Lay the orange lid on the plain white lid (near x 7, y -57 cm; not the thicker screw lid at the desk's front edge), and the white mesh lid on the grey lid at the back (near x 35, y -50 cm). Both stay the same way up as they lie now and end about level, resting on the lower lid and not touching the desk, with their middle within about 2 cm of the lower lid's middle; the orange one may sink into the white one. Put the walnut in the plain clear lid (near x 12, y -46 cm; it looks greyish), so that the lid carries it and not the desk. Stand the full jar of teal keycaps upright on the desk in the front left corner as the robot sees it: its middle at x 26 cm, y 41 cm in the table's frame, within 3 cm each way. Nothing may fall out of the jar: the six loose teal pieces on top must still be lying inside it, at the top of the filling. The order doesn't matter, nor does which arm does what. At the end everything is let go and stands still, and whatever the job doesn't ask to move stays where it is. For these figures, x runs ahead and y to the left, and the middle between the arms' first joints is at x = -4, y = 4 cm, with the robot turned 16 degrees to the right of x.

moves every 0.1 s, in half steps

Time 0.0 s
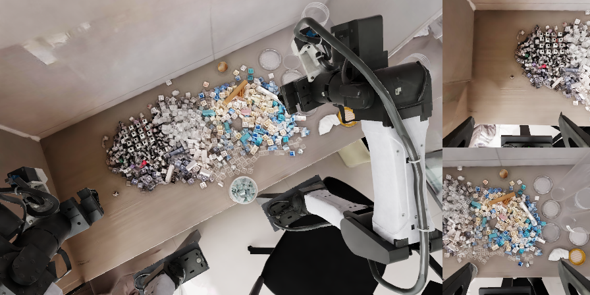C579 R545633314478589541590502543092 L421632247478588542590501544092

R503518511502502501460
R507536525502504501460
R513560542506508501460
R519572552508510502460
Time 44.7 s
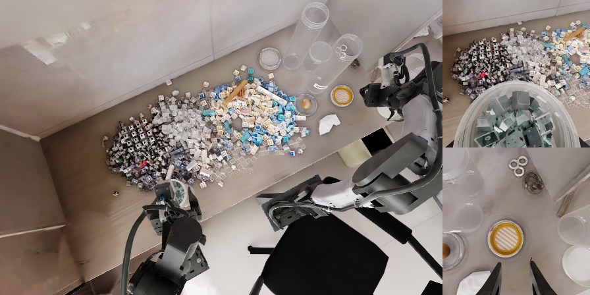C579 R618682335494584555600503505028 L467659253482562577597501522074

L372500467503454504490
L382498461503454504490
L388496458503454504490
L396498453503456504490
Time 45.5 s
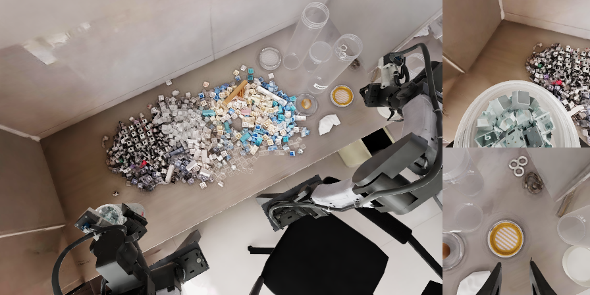C579 R618682335494584555600503505028 L431660238444562555571502571074

L417494448504460505490
L416496446503460504490
L413500442501460503490
L415502439501462503490
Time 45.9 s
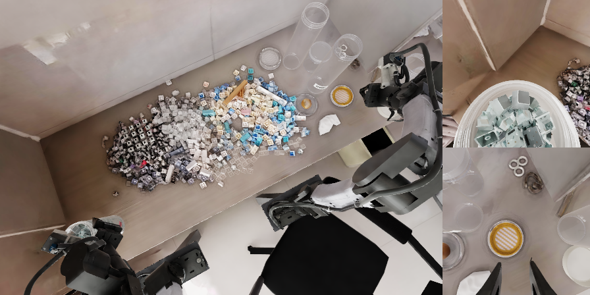C579 R618682335494584555600503505028 L415660227430561538548501588074

L416504437501464503490
L427504438501470503490
L436504443499476502490
L451502452501484503490
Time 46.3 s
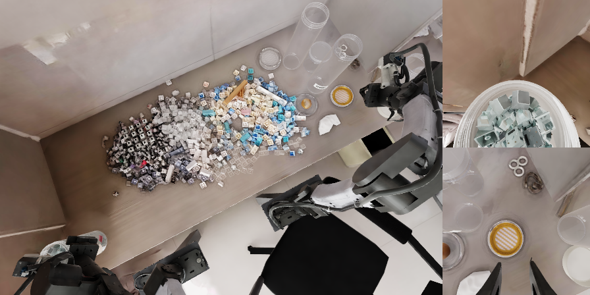C579 R618682335494584555600503505028 L402662215424561520527501596074

L463500461500490504490
L476498473
L485498482
L492494493502504505490
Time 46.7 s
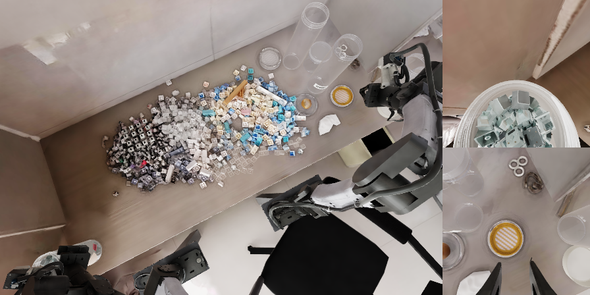C579 R618682335494584555600503505028 L396665208424563514520502598074

L495490502502504505490
L497488505502504505490
L496486503502502505490
L497486501502500505490
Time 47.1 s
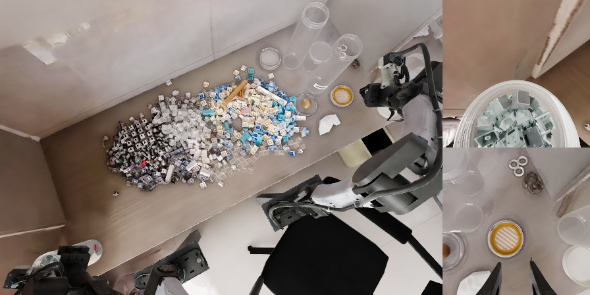C579 R618682335494584555600503505028 L396665209424563516522502598074

L497486501502500505490
L497486501502500505490
L497486501502500505490
L497488501
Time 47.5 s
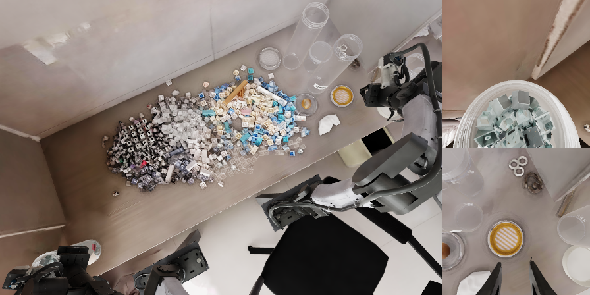C579 R618682335494584555600503505028 L396664209423562516522502598074

L498492499
L500494500
L500494500
hold
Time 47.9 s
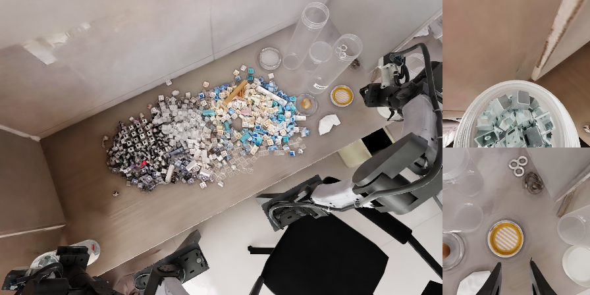C579 R618682335494584555600503505028 L396664209423561516522502598074

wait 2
L498512499
L499526502
L500540500
L508554498
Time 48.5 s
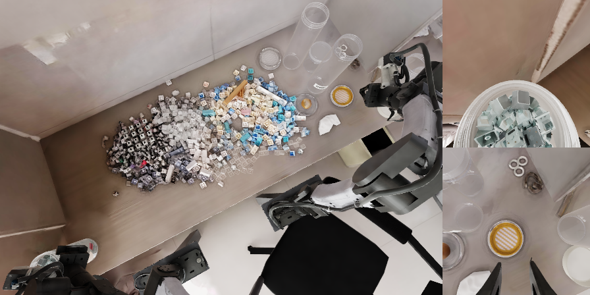C579 R618682335494584555600503505028 L395665209421559517522501598074

L508548498498500495490
L505538498
L505526498
L505522498
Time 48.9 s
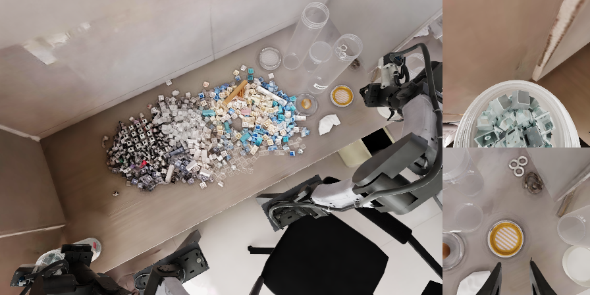C579 R618682335494584555600503505028 L395669209421559517522501598074

L505518498
L505518498
L505518498
L505518498
L505514498
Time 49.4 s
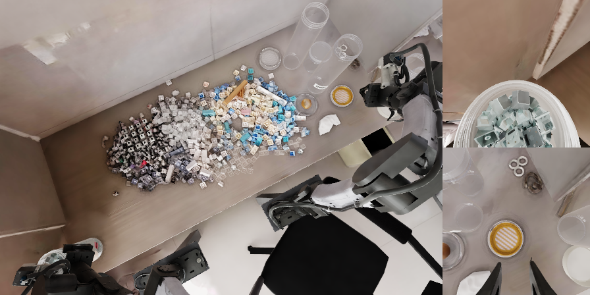C579 R618682335494584555600503505028 L395670209422560517522501598074

L503508499
L503508499
L503508499
L503508499
L503506499
L503506499
L503506499
L503506499
L503506499
L502506501
L500506500
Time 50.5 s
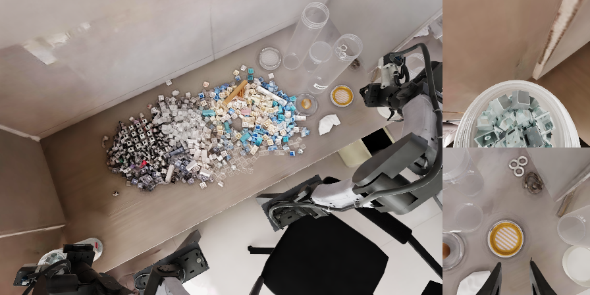C579 R618682335494584555600503505028 L396670209421560517522501598074

L500504500
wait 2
L500500500500500500519
L500500500500500500519
L500498500500500500512
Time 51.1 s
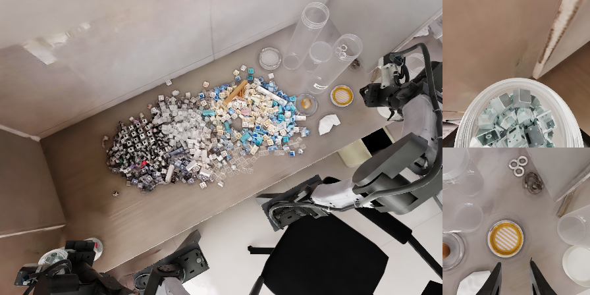C579 R618682335494584555600503505028 L396670209422560517522501598091

hold
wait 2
L514478496
L529458493499500497500
L543426492498500495500
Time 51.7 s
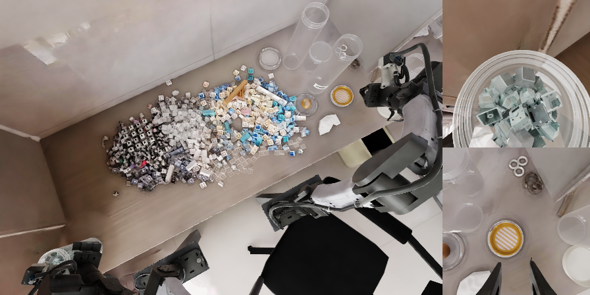C579 R618682335494584555600503505028 L401672207427567515522502598091

L542386494501500498500
L542378494501498494500
L542382494500498491500
L532406495500498488500
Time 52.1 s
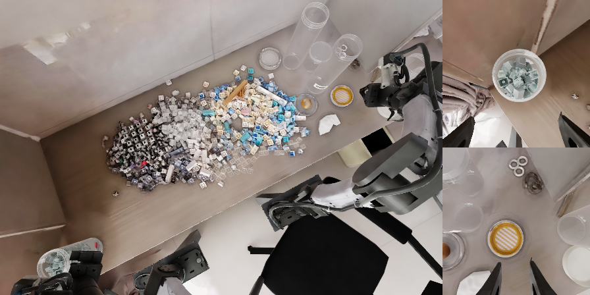C579 R618682335494584555600503505028 L410657205432572515523502597091

L523424497499498490500
L509452500
L501468503
L496480503
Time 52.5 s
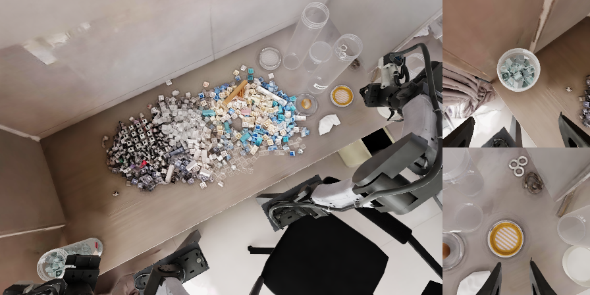C579 R618682335494584555600503505028 L413650205436576514523501597091

L497482501
L496480503
L496480503
L496486500
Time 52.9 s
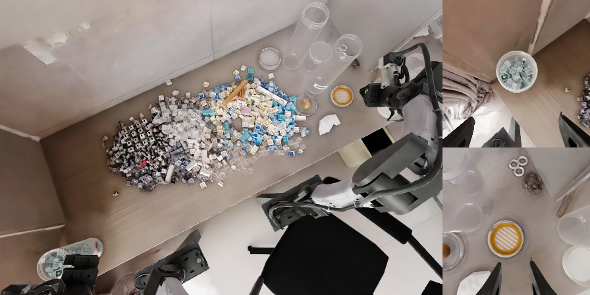C579 R618682335494584555600503505028 L413648205436575515523501597091

L497494496
L499496497
L499498497
hold
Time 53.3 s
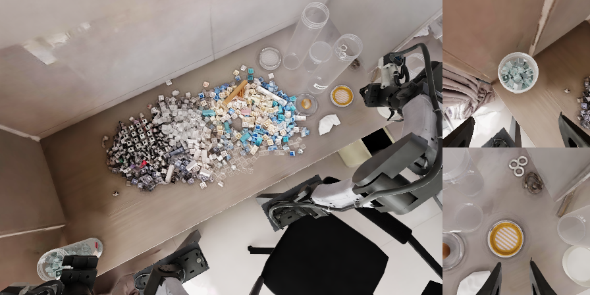C579 R618682335494584555600503505028 L413648205435575514522501598091

hold
hold
hold
hold
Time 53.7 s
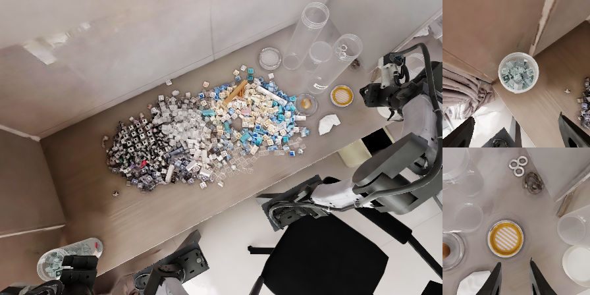C579 R618682335494584555600503505028 L413648205435575514522501598091

hold
hold
hold
hold
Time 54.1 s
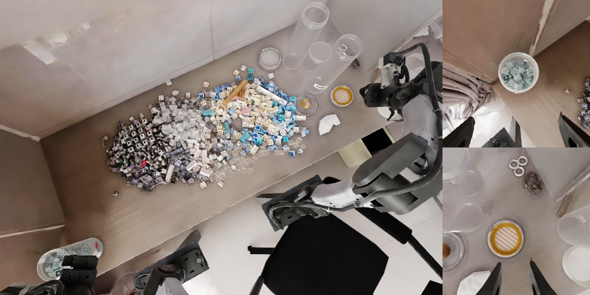C579 R618682335494584555600503505028 L413648205435575514522501598091

hold
hold
hold
hold
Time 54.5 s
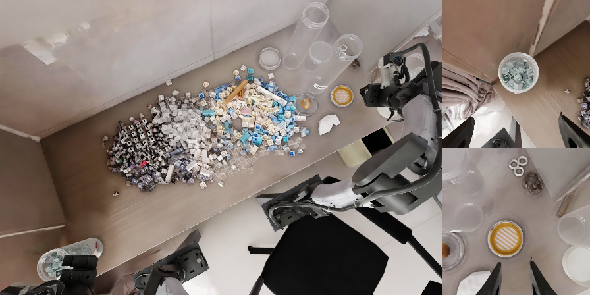C579 R618682335494584555600503505028 L413648205435575514522501598091

done
